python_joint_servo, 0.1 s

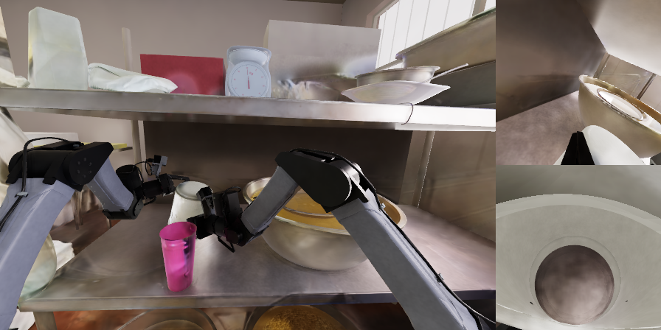R joints 45 133 78 39 4 0, 445 125 77, 73 62 -28, 65 -76 0, 87. L joints 3 132 77 77 62 -44, 535 192 197, 49 -86 16, -82 -39 42, 0. Camera -140 -6 391, 98 -5 -19, -5 -100 3
right.servo_j([0.790, 2.318, 1.369, 0.680, 0.078, 0.004])
right.gripper.move(0.087)
left.servo_j([0.056, 2.306, 1.340, 1.347, 1.077, -0.769])
left.gripper.move(0.000)

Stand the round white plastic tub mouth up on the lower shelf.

right.servo_j([0.788, 2.251, 1.252, 0.828, 0.085, 0.000])
right.gripper.move(0.086)
left.servo_j([0.003, 2.232, 1.233, 1.380, 1.133, -0.689])
